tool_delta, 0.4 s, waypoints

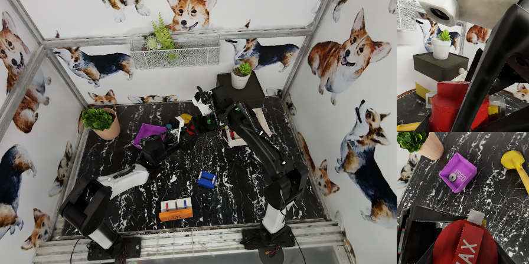R -16 675 484, -59 75 30, 76 39 52, 56. L -23 692 483, 77 -6 63, 62 -14 -77, 56. Camera 954, -1 83 56, 100 1 0

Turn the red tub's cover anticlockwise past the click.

R492499486501497500520 L499499500501500500486
